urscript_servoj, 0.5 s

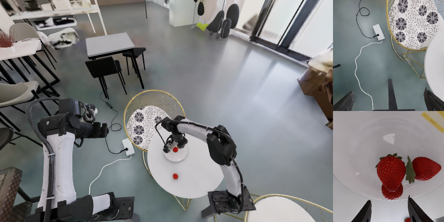R joints 41 124 99 -69 11 -84, 324 -71 48, 8 -17 -98, 81 58 -3, 47. L joints 11 76 98 -84 7 10, 271 349 307, 48 -1 -88, 0 -100 1, 92. Camera -103 32 837, 68 -3 -74, -5 -100 -1
servoj([0.7159, 2.1645, 1.7298, -1.1961, 0.1964, -1.4702]) # right
rq_move(124) # right
servoj([0.1989, 1.3235, 1.7131, -1.4744, 0.1190, 0.1832]) # left
rq_move(0) # left

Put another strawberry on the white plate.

servoj([0.1332, 2.2275, 1.9414, -1.2803, -0.5725, -1.5623]) # right
rq_move(122) # right
